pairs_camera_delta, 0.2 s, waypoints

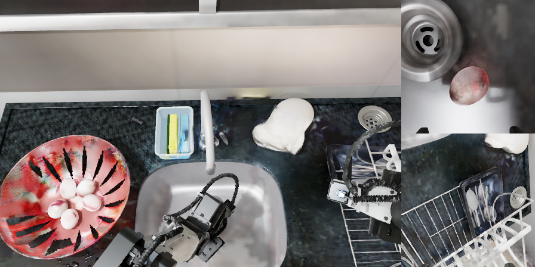R 303 113 621, 3 2 100, 24 -97 1, 56. L 7 271 970, 15 26 95, 70 65 -29, 62. Camera 912, -1 -49 -87

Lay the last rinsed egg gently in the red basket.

R: position x=+0 y=+0 z=+0 rotation rx=+0.0 ry=+0.0 rz=+0.1 grip=+1 | L: position x=+6 y=+14 z=+43 rotation rx=-1.7 ry=-2.3 rz=-6.2 grip=+1
